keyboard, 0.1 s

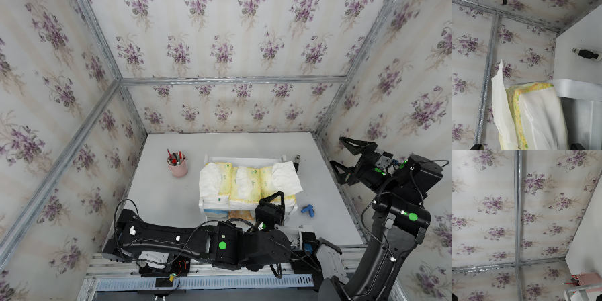R 357 438 362, -35 18 92, 6 98 -17, 93. L 160 501 222, 58 21 79, 11 94 -33, 58. Camera 876, 1 77 64, 100 -1 0

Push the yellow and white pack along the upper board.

L> a9 r3 s4 q1 j1 z2
